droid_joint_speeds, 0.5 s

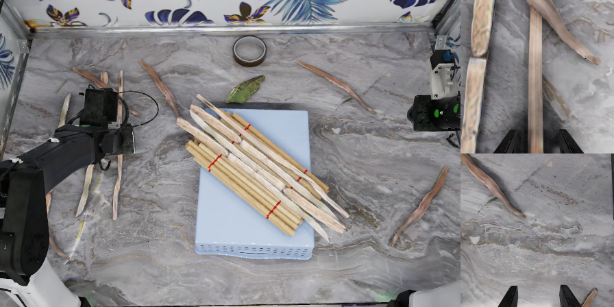R joints -13 94 77 -45 -6 -12, 400 -383 154, 47 0 -88, 0 -100 0, 37. L joints -6 108 61 -15 -7 -10, 421 280 16, 45 7 -89, 10 -99 -3, 38. Camera 11 12 838, 41 0 -91, -1 -100 -1

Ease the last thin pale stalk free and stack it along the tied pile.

[0.00, 0.00, 0.00, 0.00, 0.00, 0.00, 0.61, 0.00, 0.00, 0.01, 0.00, 0.00, 0.01, 0.59]
